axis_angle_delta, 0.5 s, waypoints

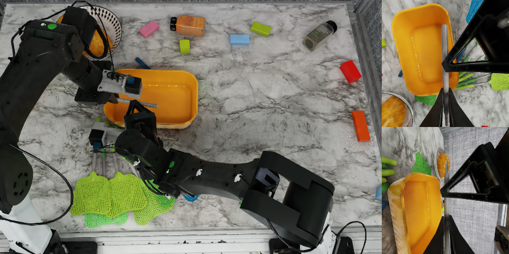R 336 115 137, 91 29 -28, 31 -5 95, 8. L 357 165 137, -3 -34 -94, -98 21 -4, 9. Camera 6 -4 850, 36 -2 -93, -2 -100 2

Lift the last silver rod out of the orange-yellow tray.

right position: 0.0 0.0 -0.2; rotation: -0.01 0.00 1.00 0.5; gripper: 3.4
left position: 0.1 0.0 -0.1; rotation: 0.76 -0.64 0.06 0.5; gripper: 0.0
